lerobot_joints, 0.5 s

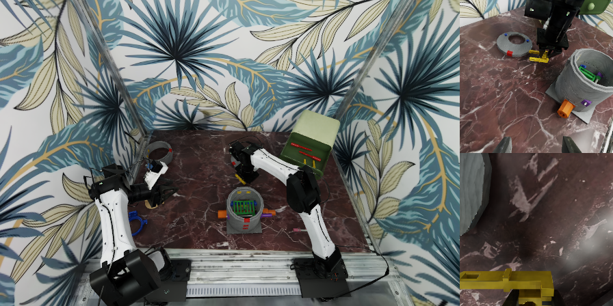R joints 37 133 115 -67 6 87, 385 -35 52, 11 -5 -99, -76 -64 -5, 23. L joints 29 67 63 -77 60 69, 239 266 253, 45 -74 -50, -78 -60 19, 40. Camera -99 68 890, 61 -2 -79, -1 -100 2
{"right_j1.pos": 37.3, "right_j2.pos": 133.5, "right_j3.pos": 114.9, "right_j4.pos": -67.2, "right_j5.pos": 6.4, "right_j6.pos": 87.1, "right_grip.pos": 26, "left_j1.pos": 28.5, "left_j2.pos": 67.3, "left_j3.pos": 63.2, "left_j4.pos": -77.1, "left_j5.pos": 60.1, "left_j6.pos": 68.6, "left_grip.pos": 45}

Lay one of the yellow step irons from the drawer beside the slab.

{"right_j1.pos": 37.8, "right_j2.pos": 135.9, "right_j3.pos": 113.4, "right_j4.pos": -66.1, "right_j5.pos": 8.2, "right_j6.pos": 88.0, "right_grip.pos": 0, "left_j1.pos": 28.5, "left_j2.pos": 67.3, "left_j3.pos": 63.2, "left_j4.pos": -77.1, "left_j5.pos": 60.1, "left_j6.pos": 68.6, "left_grip.pos": 45}
